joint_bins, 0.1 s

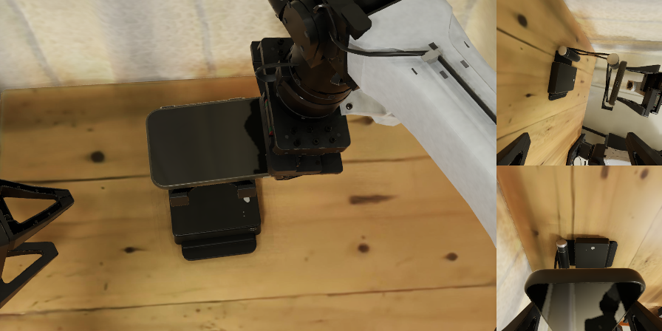R joints 25 114 106 -73 -11 112, 361 -25 152, 6 23 -97, -100 -6 -7, 80. L joints 24 89 47 -44 66 -5, 289 192 124, 40 -82 -41, 21 -36 91, 94. Camera 55 23 807, 39 -2 -92, -6 -100 0

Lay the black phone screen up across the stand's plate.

128 128 128 128 128 128 105 128 128 128 128 128 128 255
